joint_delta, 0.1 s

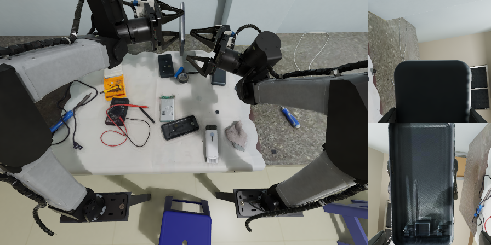R joints 14 106 56 63 -55 96, 416 -38 262, 35 93 13, 13 9 -99, 90. L joints -16 113 86 20 54 -74, 482 1 286, 34 -94 -7, -15 -13 98, 67. Camera 42 -6 552, 42 -1 -91, -2 -100 0

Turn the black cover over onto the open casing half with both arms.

R429413446434473402499 L479490483451459589494
